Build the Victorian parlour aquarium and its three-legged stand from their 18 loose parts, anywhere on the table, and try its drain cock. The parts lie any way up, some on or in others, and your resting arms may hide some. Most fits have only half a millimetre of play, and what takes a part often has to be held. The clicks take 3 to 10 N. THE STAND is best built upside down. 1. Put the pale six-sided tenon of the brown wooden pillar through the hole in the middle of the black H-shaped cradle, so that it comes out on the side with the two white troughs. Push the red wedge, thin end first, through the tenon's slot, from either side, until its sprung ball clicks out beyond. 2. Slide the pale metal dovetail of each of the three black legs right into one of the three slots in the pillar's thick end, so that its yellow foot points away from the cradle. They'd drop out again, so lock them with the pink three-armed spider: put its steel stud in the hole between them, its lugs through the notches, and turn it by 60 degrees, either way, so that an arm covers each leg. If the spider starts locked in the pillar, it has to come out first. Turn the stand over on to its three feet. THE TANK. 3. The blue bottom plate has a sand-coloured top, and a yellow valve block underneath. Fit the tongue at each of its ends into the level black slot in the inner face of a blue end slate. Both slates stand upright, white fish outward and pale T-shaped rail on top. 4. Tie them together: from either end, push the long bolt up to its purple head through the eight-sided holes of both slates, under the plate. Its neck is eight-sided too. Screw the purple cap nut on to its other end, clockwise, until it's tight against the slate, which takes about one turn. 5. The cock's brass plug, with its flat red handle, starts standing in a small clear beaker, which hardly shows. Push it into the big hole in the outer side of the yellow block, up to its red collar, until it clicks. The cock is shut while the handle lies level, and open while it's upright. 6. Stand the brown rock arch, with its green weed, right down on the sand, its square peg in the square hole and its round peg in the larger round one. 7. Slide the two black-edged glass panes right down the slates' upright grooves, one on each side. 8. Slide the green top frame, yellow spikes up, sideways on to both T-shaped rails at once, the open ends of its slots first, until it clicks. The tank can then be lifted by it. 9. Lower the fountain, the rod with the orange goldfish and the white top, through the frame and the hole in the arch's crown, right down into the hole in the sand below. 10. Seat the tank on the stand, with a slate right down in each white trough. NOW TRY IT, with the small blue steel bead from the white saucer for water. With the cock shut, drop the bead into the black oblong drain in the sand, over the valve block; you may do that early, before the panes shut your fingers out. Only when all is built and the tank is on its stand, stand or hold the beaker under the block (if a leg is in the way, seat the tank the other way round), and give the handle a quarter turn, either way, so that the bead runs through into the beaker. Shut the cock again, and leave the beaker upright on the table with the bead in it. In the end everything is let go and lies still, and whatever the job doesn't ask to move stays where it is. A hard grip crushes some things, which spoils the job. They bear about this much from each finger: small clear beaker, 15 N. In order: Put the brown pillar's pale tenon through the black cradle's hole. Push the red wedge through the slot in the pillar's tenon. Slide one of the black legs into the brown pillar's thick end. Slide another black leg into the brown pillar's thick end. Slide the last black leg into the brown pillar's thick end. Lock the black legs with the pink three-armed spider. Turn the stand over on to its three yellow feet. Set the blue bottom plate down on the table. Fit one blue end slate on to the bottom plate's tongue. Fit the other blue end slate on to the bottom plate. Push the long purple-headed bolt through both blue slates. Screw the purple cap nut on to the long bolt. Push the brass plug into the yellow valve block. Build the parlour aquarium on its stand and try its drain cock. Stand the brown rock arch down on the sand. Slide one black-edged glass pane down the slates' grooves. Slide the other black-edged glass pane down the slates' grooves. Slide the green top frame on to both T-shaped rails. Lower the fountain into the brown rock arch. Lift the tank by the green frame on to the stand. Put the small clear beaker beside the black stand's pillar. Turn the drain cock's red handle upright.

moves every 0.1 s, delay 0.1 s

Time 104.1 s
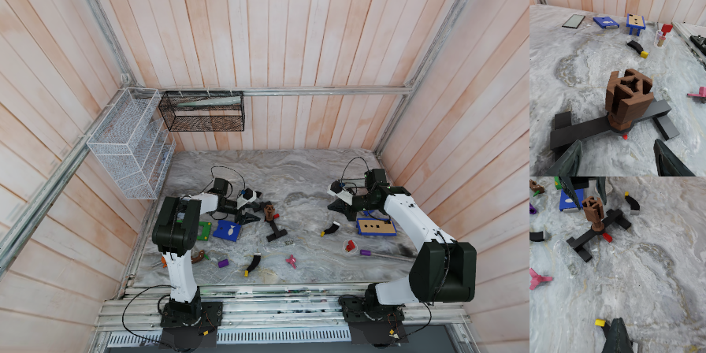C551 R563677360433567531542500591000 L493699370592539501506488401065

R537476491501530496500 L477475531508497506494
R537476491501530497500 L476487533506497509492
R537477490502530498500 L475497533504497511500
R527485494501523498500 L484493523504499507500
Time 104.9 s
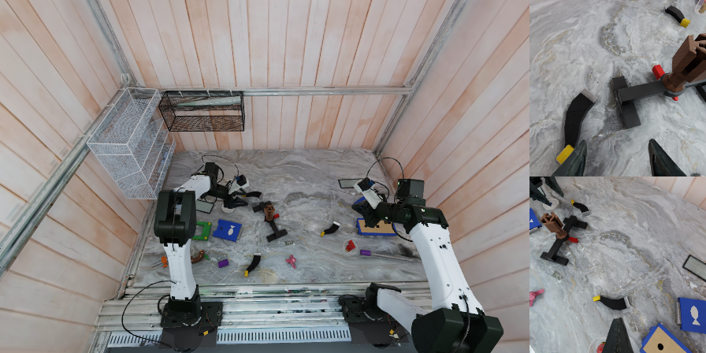C551 R579664353453567557577499564000 L480702387579560509516494401055

R528481495505522499500 L482490527504499507492
R526483497505520499500 L486487525504500505500
R526480496506520499500 L491488521504500504500
R525480497506520499500 L497489516504501502500
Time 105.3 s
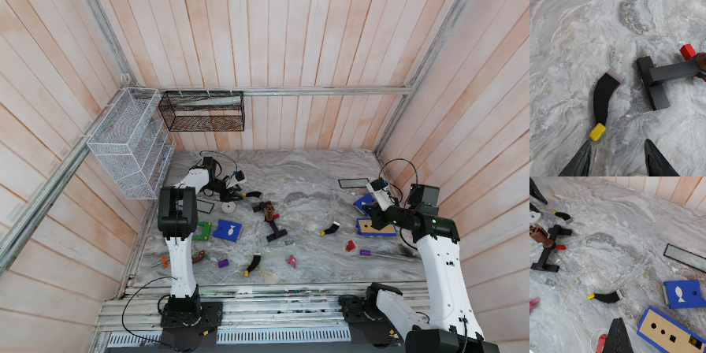C551 R585660350463565566588500548000 L473705395571570511519496402048

R527479497507520499500 L500490516504501501500
R521480500507515498500 L503486514505501499500
R519480501507514498500 L506484510505502497500
R517481502507512498500 L509481509506502495500
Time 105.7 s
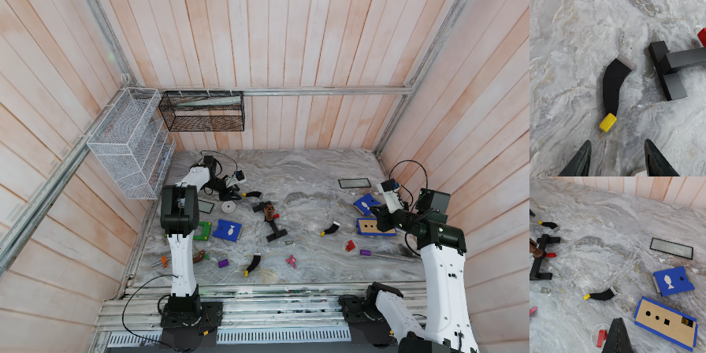C551 R589658348471564571593502537000 L471708397567573510520495402048

R518479502508512497500 L510480510506502495500
R518477502509512496500 L511481510506501494500
R517477502509511496500 L512481510506502494500
R517477502509511496500 L513480510507502494500
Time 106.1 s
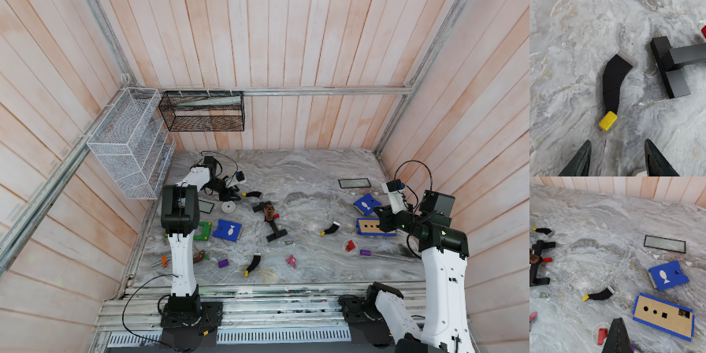C551 R592656347476564573596504528000 L471710397566574510520495402048

R517477502509511496500 L513481510506502494500
R515478502509509496500 L512480510506501494500
R513480503508507495500 L511480510506501494500
R511482504508506495500 L510479510506501493500
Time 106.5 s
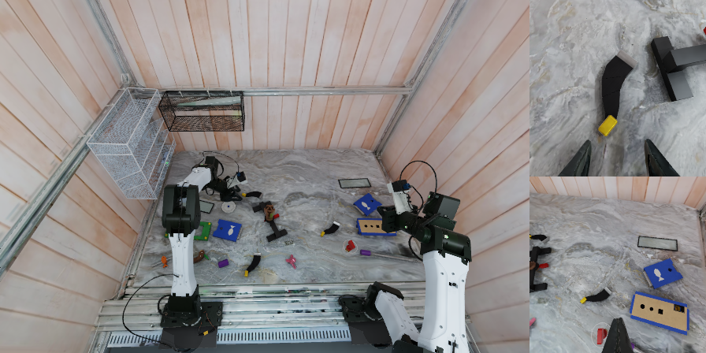C551 R594655346479562575597505523000 L472710397566575510520496402048

R509482505508505495500 L510478509506501493500
R509483505508505494500 L510479509506501493500
R509483505508504494500 L510479508506501493500
R509483505508504494500 L510479507505502493500
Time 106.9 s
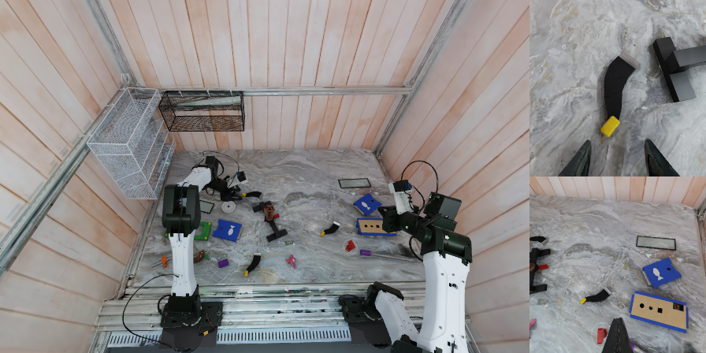C551 R594655346480562575597505522000 L472710398566574511520496402048

R509483506508504494500 L510479507505502493500
R509483506508504494500 L510479506505502493500
R509483506508504494500 L510478506505502493500
R509483506508504494500 L510478506505502493500
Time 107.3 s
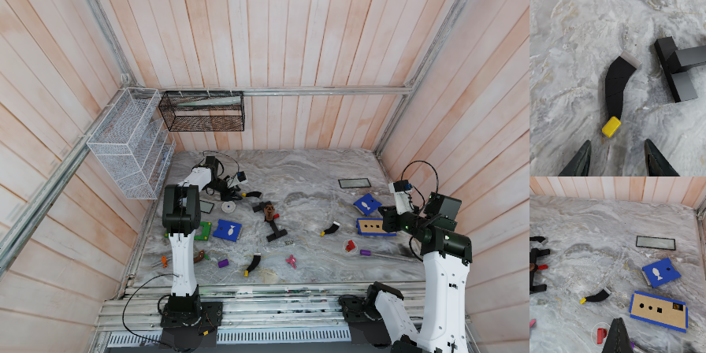C551 R594655346480562575597505522000 L472711398566574511520496402048

R509483506508504494500 L510478506505502493500
R508484506507503495500 L510478506505502493500
R506486505506502496500 L510478506505502493500
R503491504504501497500 L510478506505502493500
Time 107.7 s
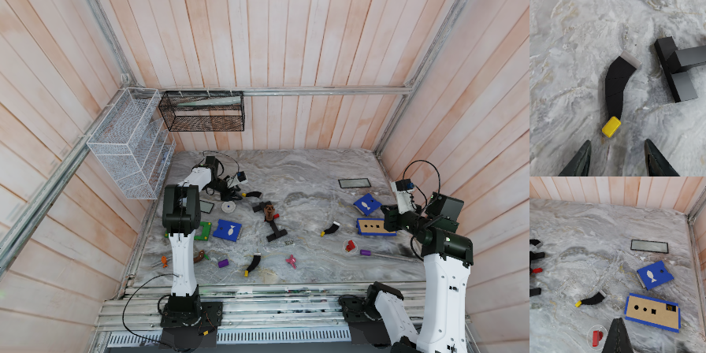C551 R596652346484560579598501519000 L472711398566574511520496402048

R502495503503501498500 L509478506505501494500
R502496503 L509479506505501494500
R502496502 L507482505504501495500
R501497502 L505483504504501496500
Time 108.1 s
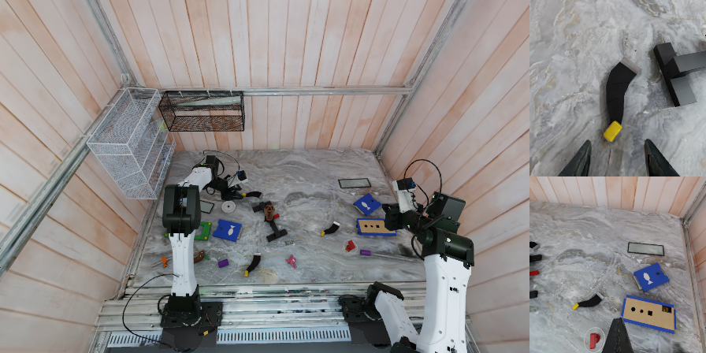C551 R597651346485559579598500518000 L474709399567573511520497402048

R501498502 L505484504503501496500
R501498502 L504485503503501496500
R501498502 L504485503503501496500
R500498503 L504487502502501496500
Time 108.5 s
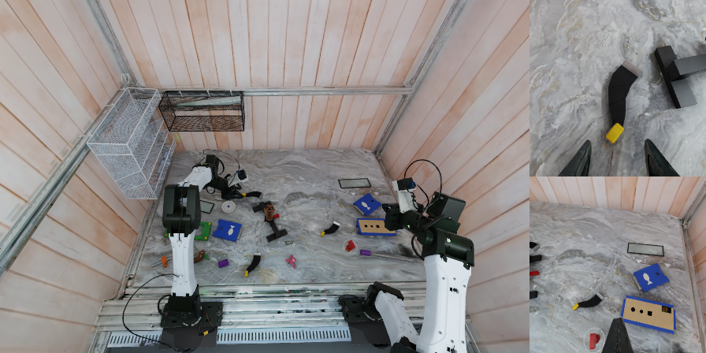C551 R597651346486559579598500518000 L474709399568572512519498402048

R500498503 L504487502502500497500
R501498502 L504487502502500497500
R501498502 L503488501502500497500
R501498502 L503488501502501497500
R500498502 L504488501502501497500
R500498502 L504488501502501497500
R500498502 L503488501502500497500
R500498502 L503488501502500497500
R500498502 L504488501502501497500
R500498502 L504488501502501497500
R501498502 L503489501502500497500
R501498502 L501490501502500498500
R501498502 L501491500502499499500
R500498502 L501491500
R500498502 L501491500
R500498502 L501491500
R500498502 L501491500
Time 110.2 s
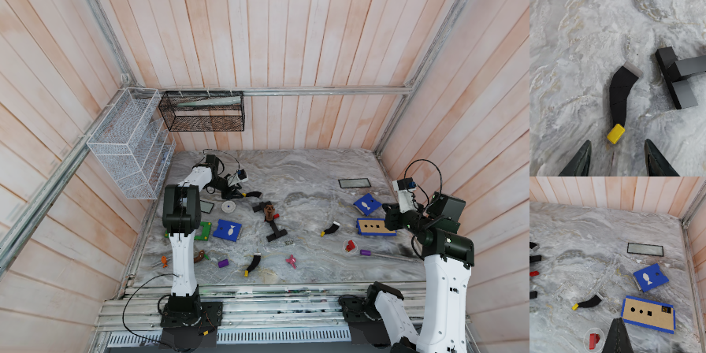C551 R597651346486559579598500518000 L474709400568572512520498402048

R500498502 L501490500
R500499502 L501489500
R501499502 L501490500
R501499502 L501490500
L500490500
L500490500
L501490500
L501490500
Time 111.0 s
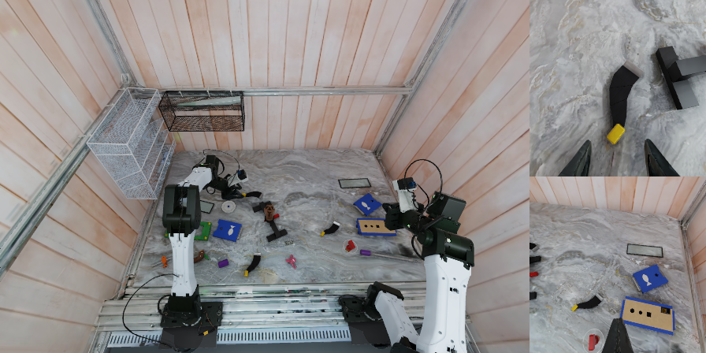C551 R597650347486558580598499518000 L474709400568572513520498402048

L500490500
L501490500
L501490500
L501490500
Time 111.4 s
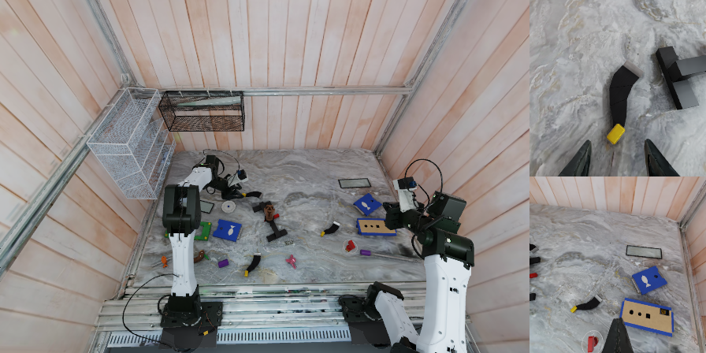C551 R597650347486558581598498518000 L474709399568572513520498402048

L500490500
L500490500
R500502499 L501490500
R500502499 L501490500
R499502499 L500490500
R499502500 L501489500
R499502499 L501489500
R500502499 L500489500
R500502499 L501489500
R500502499 L501490500
R499502499 L500490500
R499502500 L501490500
R499502500 L501490500
R500502499 L501490500
R500502499 L501490500
R500502499 L500490500
R499502500 L501491500
R499502500 L501494501
R499502499 L501497500
R500502499
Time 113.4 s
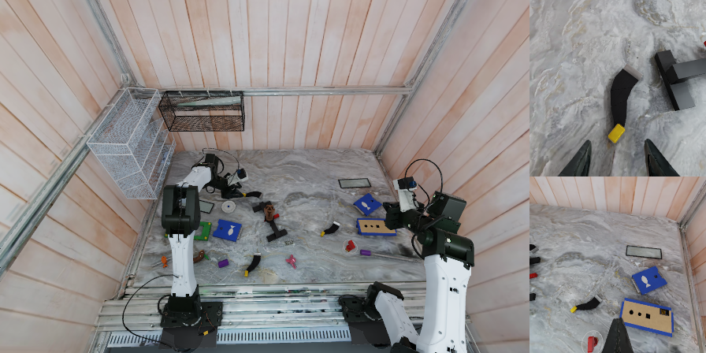C551 R597650347486558581598498518000 L474707400568572514520500402048

R500502499
R500502499 L505503501
R499502499 L510508502
R499502499 L514512503
R499502499 L516516503
R500502499 L510515503
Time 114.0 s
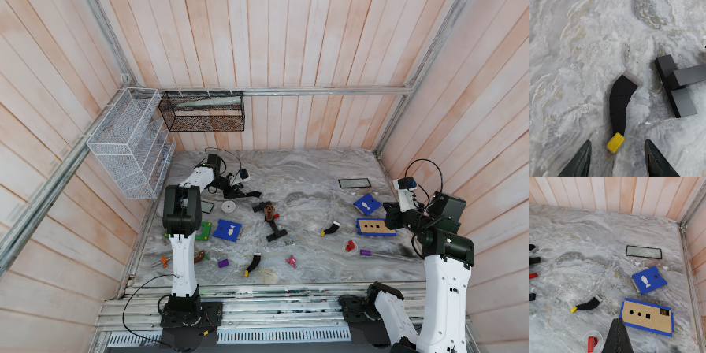C551 R597650347486558581598498518000 L477707400569571514520501402048

R500502500 L508519504
R500502499 L506521504
R500502499 L506524503498499500500
R500502499 L505525501
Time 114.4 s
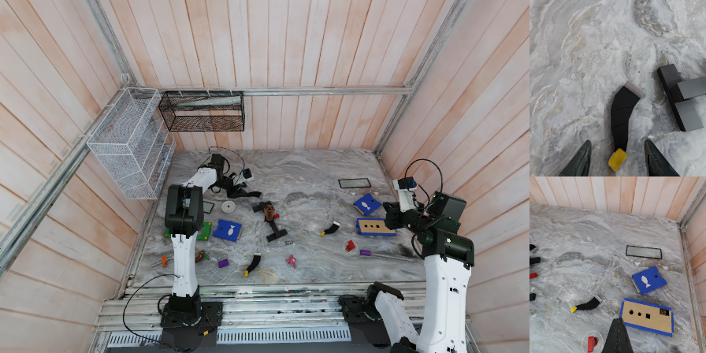C551 R597650347486558581598498518000 L481707401569570516520503402048

R499502500 L504526501497500501500
R499502500 L504526501497500501500
R499502500 L504527501497500501500
R500502499 L505527501497499501500
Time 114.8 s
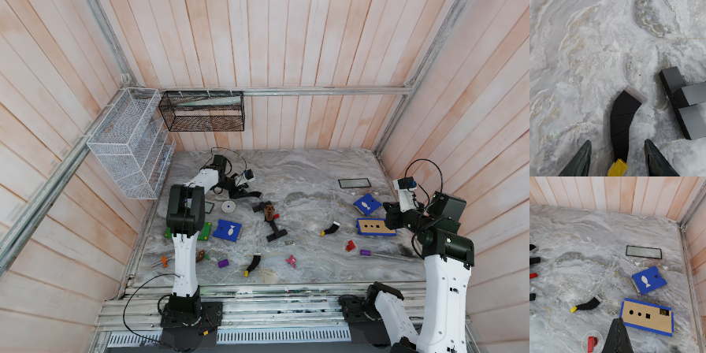C551 R597650347486558581598498518000 L483709402570570516519503402048

R500502499 L504527501496499501500
R500502499 L502525501496499501500
R500502500 L500523501496499501500
R499502500 L498520501497499501500
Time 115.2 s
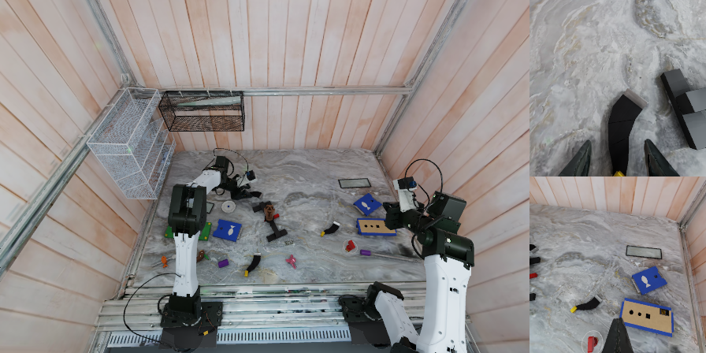C551 R597650347486558581598498518000 L484711402570570516519503402048

R499502500 L498519501
R500502499 L499519501497500501500
R500502499 L498519500497500502500
R500502499 L498519500497500502500
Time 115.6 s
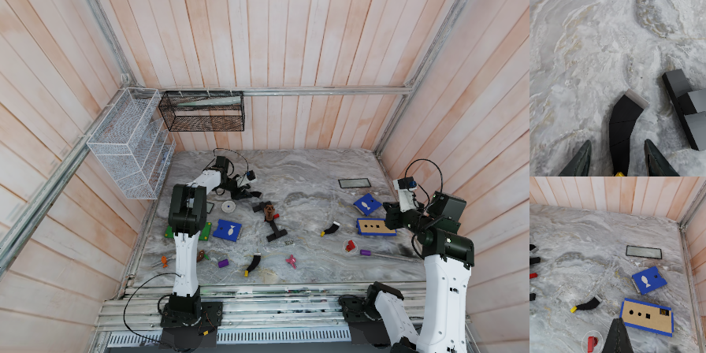C551 R597650347486558581598498518000 L484711402570570516520503402048

R499502500 L498519500497500502500
R499502500 L498519500497500501500
R500502500 L498519500497500501500
R500502499 L499516500
R500502499 L499511501
R500502500 L499509502
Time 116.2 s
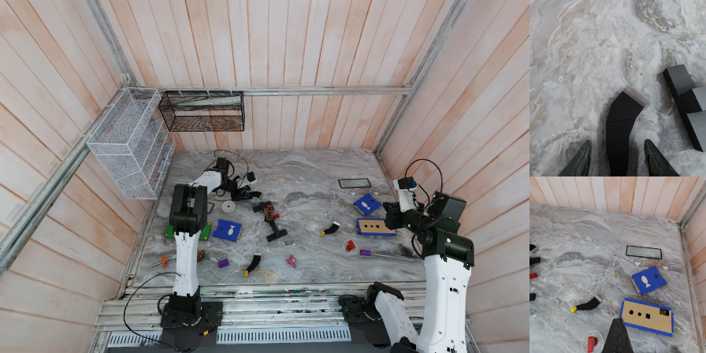C551 R597650347486558581598498518000 L484713401570570515520501402048

R499502500 L499509502
R499502500 L499509502
R500502500 L499509502
R500502499 L499509502
R500502500 L499508502
R500502500 L499504502
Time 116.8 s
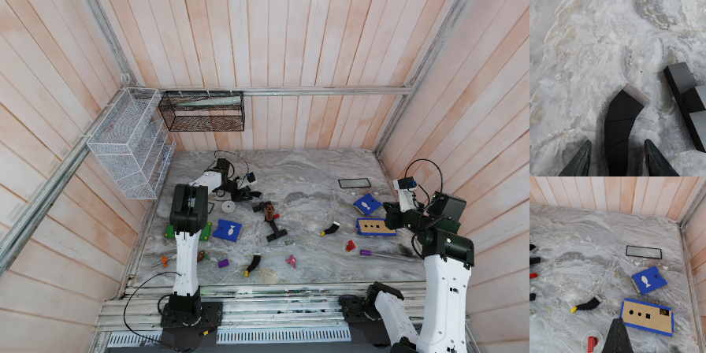C551 R597650347486558581598498518000 L484715401570570514520500402048

R500502500 L499502502
R500502499 L499501502
R499502499 L499501502
R499502500 L499501502
R499502500 L499501502
R500502499 L499501502
R500502500 L499502501
R500502500 L499501501
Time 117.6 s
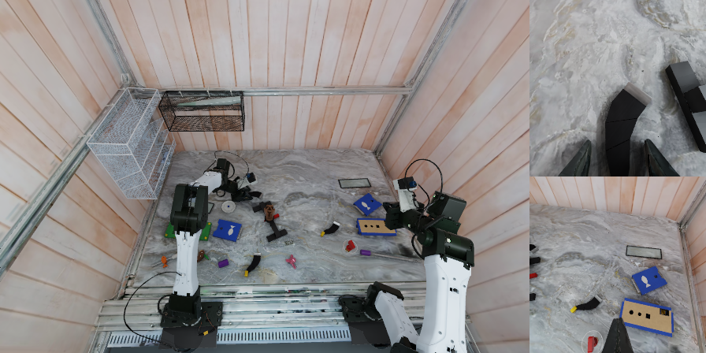C551 R597650347486558581598498518000 L484715402570570514520500402048

R500502499 L499501501
R500502499
R500502500 L499501500500500501461
R499502500 L499501500500500501461
R499502500 L499501500500500501481
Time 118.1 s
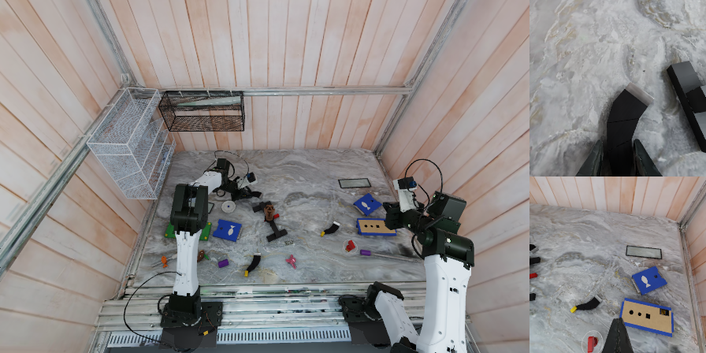C551 R597650347486558581598498518000 L484715402570570514520500402020

R499502499 L499502499500500501489
R500502499 L499502499500500501489
R500502499 L499502499500500501489
R500502500 L499502499
R499502500 L499502499
R499502500 L499502499
R500502500 L499502499
R500502500 L499502499
R500502499 L499502499
R500502499 L499502499
R500502500 L499502499
R499502500 L499502499
R500502500 L499502499
R500502499 L499501499
R500502500 L499502499
R499502500 L499502499
R500502500 L500490499
R500502500 L501478498499499501490
R500502500 L513471496496495505490
R500502499 L525465493494491509490
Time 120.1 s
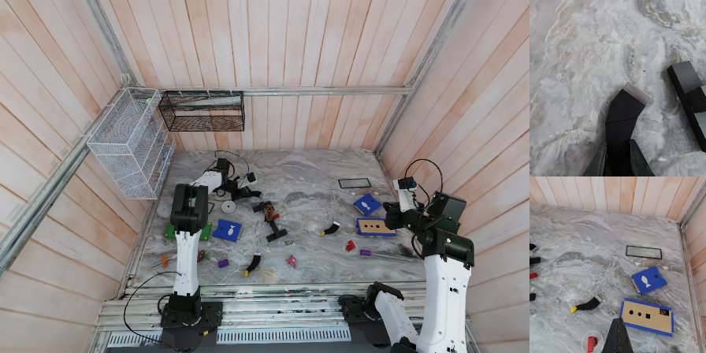C551 R597650347486558581598498518000 L484715402568572514520500402020

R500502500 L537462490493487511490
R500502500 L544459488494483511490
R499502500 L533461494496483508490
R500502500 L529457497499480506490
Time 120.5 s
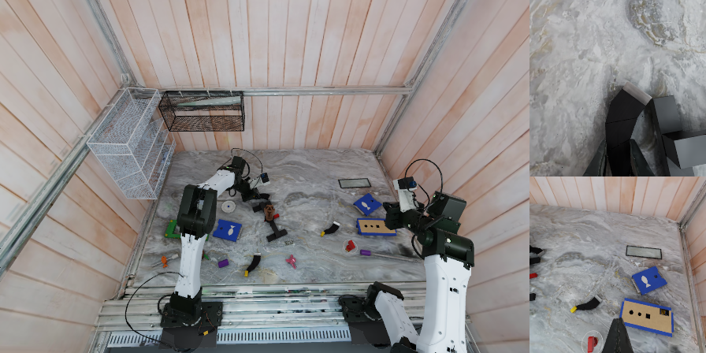C551 R597650347486558581598498518000 L498712396555583512528496404020

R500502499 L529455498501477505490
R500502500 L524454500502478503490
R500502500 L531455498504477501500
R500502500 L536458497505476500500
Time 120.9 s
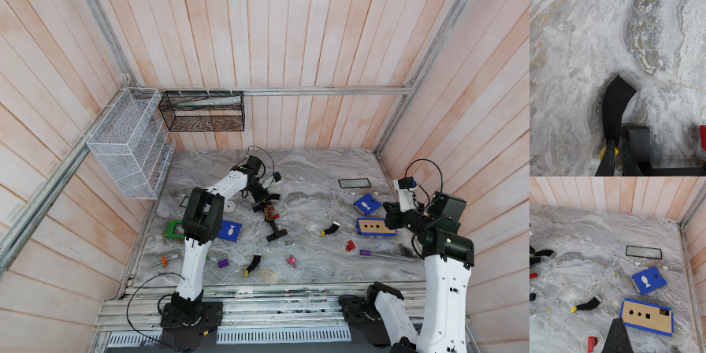C551 R597650347486558581598498518000 L506708393543588519544498410007

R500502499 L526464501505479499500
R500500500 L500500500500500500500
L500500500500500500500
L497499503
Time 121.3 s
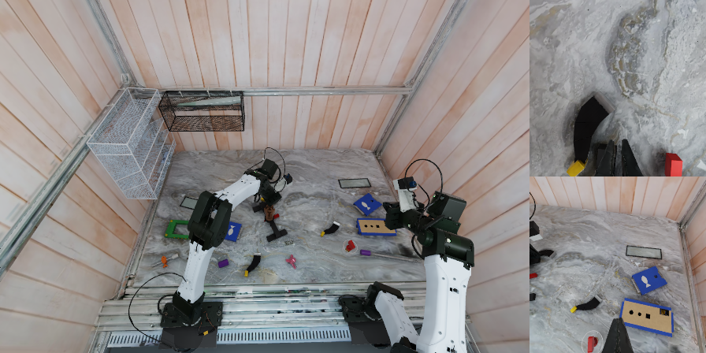C551 R597650347486558581598498518000 L511707390538590523550501413007

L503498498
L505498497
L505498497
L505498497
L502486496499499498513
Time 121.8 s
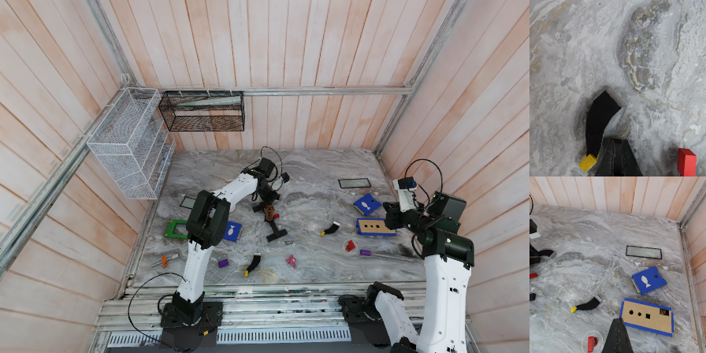C551 R597650347486558581598498518000 L510707391537590524551502414007

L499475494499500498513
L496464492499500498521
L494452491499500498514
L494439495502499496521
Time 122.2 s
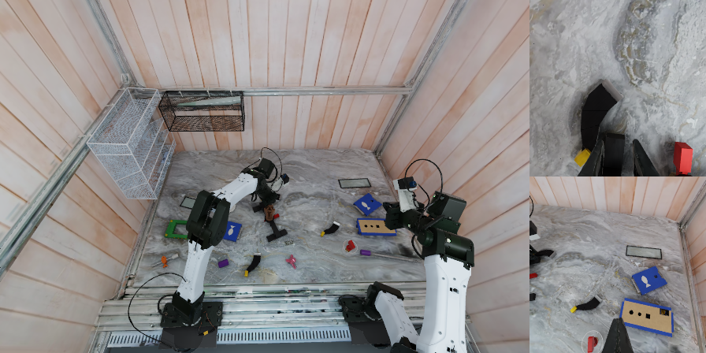C551 R597650347486558581598498518000 L509707389535592520551500414029

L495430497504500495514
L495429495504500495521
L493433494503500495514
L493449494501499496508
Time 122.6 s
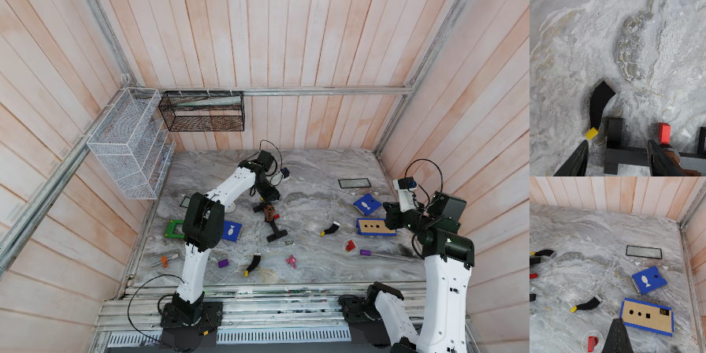C551 R597650347486558580598498518000 L508694388535591521550501414056

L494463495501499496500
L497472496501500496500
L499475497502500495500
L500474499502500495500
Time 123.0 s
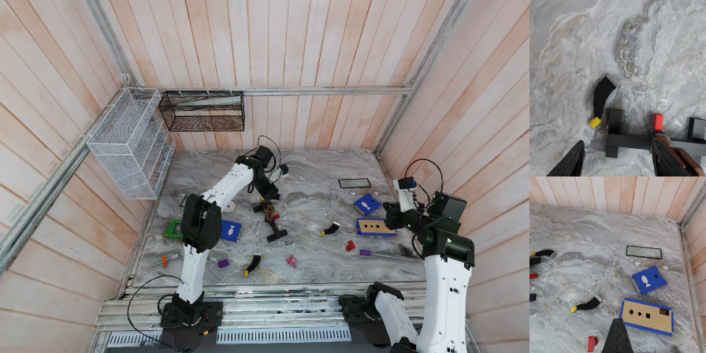C551 R597650347486558580598498518000 L507690387534592520551500414060

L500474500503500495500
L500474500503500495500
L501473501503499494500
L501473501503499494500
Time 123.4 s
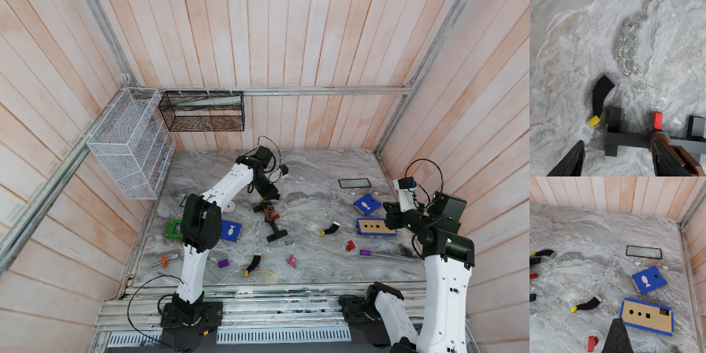C551 R597650347486558580598498518000 L506690386534592519550500414060

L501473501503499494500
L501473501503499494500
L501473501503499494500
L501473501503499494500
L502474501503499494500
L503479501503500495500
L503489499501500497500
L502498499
